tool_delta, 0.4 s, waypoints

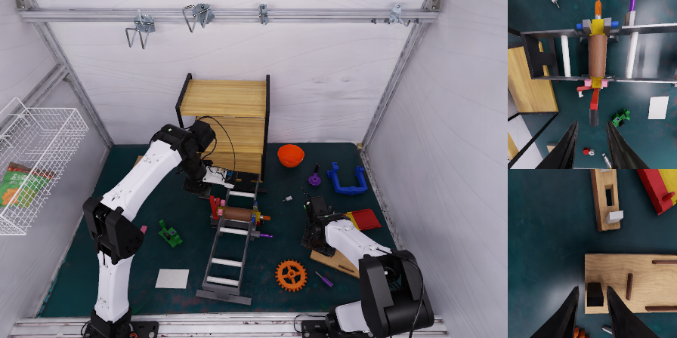R 215 845 395, 12 96 24, 91 -1 -41, 39. L -146 675 502, 19 98 9, -16 12 -98, 39. Camera 873, 0 75 66, 100 0 0

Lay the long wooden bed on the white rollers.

R500500500500500499496 L500500500500500500501
